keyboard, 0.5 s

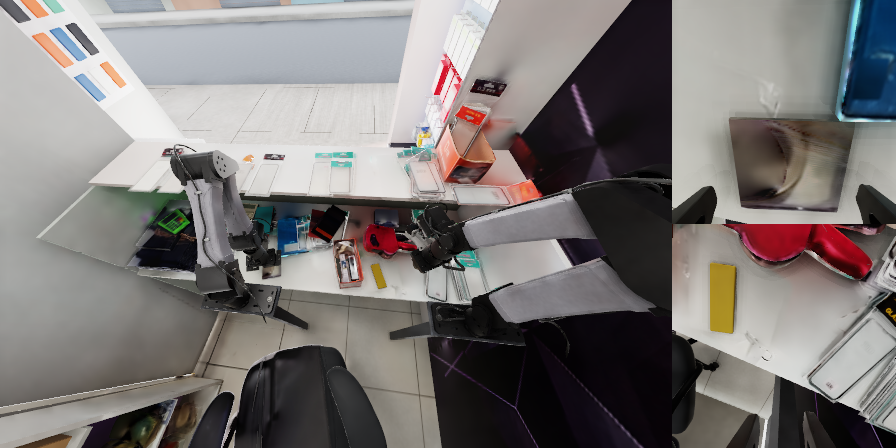R 252 612 229, -5 99 12, 93 0 36, 30. L -327 766 291, -4 100 4, 98 3 18, 91. Camera 803, -4 84 54, 100 5 0

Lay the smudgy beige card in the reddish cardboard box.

R> x1 L> f2 s4 k1
